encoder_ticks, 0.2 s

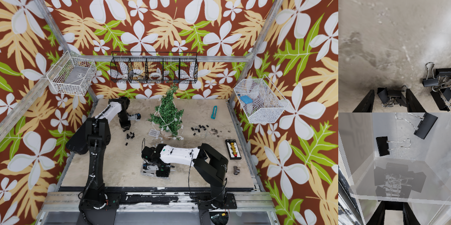R joints 63 107 70 -58 3 -22, 144 -32 34, -1 -9 -100, 100 -8 -1, 24. L joints -6 139 119 -70 0 64, 469 250 20, 0 0 -100, -95 -31 0, 40. Camera -116 -51 891, 64 0 -77, 0 -100 0
2764,3264,2849,1386,2077,1795,24,1980,3632,3406,1257,2048,2772,40

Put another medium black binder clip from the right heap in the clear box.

2764,3264,2849,1386,2077,1795,13,1981,3630,3400,1257,2049,2780,41
